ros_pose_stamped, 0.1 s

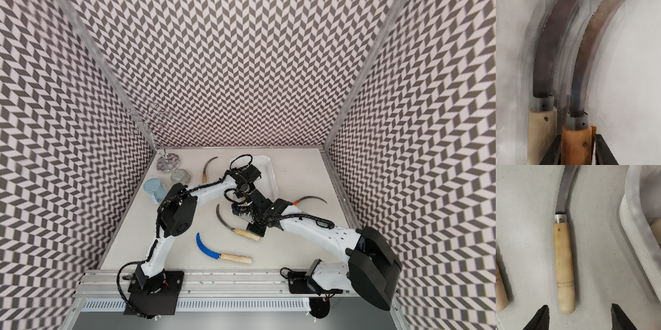R 193 -69 95, 12 34 -93, 94 -34 0, 47. L 402 -36 38, 42 -7 -90, 41 -87 26, 27. Camera -42 -58 798, 63 1 -78, 0 -100 -1
right_pose: {position: {x: 0.1933, y: -0.0685, z: 0.0946}, orientation: {x: -0.803, y: -0.567, z: -0.149, w: 0.105}}
right_gripper: {position: 0.0468}
left_pose: {position: {x: 0.4025, y: -0.0360, z: 0.0381}, orientation: {x: 0.947, y: 0.236, z: 0.202, w: 0.085}}
left_gripper: {position: 0.0267}

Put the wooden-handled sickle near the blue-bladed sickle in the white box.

right_pose: {position: {x: 0.1935, y: -0.0685, z: 0.0948}, orientation: {x: -0.804, y: -0.567, z: -0.149, w: 0.105}}
right_gripper: {position: 0.0479}
left_pose: {position: {x: 0.4014, y: -0.0433, z: 0.0288}, orientation: {x: 0.950, y: 0.223, z: 0.203, w: 0.084}}
left_gripper: {position: 0.0393}
